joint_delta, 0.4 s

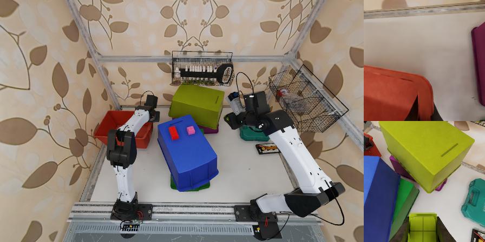R joints 22 80 97 -61 -3 -5, 334 -161 344, 65 33 -69, 47 -89 1, 31. L joints -10 115 97 -38 -13 -6, 513 258 137, 56 14 -82, 4 -99 -14, 9. Camera -146 47 888, 65 2 -76, 1 -100 -1

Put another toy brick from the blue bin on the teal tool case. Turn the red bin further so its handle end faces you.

R301600489595475482469 L511351302579660727491
